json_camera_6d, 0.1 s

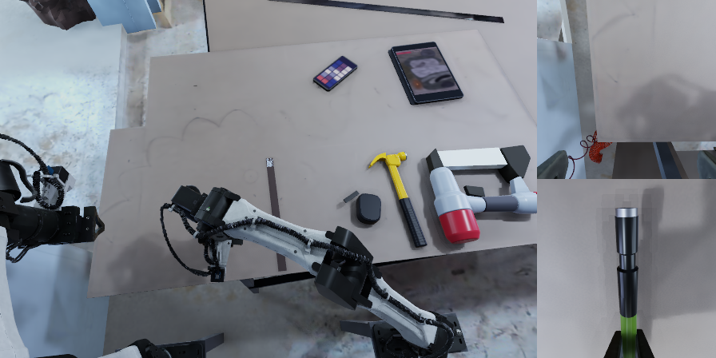R -118 153 762, -10 41 91, -99 -6 -9, 10. L -400 105 615, 0 23 97, 100 -10 2, 92. Camera 791, -2 -42 -91
{"right": {"position": [-0.118, 0.153, 0.762], "rotation": [-0.013, 0.912, -0.411, -0.994, -0.055, -0.090], "gripper": 0.010}, "left": {"position": [-0.400, 0.105, 0.615], "rotation": [-0.099, -0.967, 0.234, 0.995, -0.096, 0.021], "gripper": 0.092}}

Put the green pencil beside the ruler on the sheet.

{"right": {"position": [-0.120, 0.159, 0.774], "rotation": [-0.016, 0.912, -0.409, -0.994, -0.058, -0.090], "gripper": 0.000}, "left": {"position": [-0.400, 0.105, 0.615], "rotation": [-0.098, -0.967, 0.233, 0.995, -0.096, 0.020], "gripper": 0.093}}
